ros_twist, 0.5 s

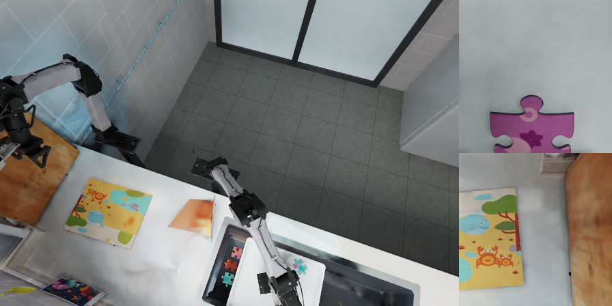R 275 -295 500, 47 1 -88, -1 -100 -2, 92. L 334 614 171, -1 0 -100, 50 -87 0, 73. Camera 392 458 1323, -41 -15 -90, -34 94 0

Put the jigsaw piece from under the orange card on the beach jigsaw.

right_twist: {linear: {x: 0.000, y: 0.000, z: 0.000}, angular: {x: 0.00, y: 0.00, z: 0.00}}
right_gripper: {position: 0.092}
left_twist: {linear: {x: -0.004, y: -0.003, z: -0.035}, angular: {x: 0.00, y: 0.00, z: 0.00}}
left_gripper: {position: 0.074}
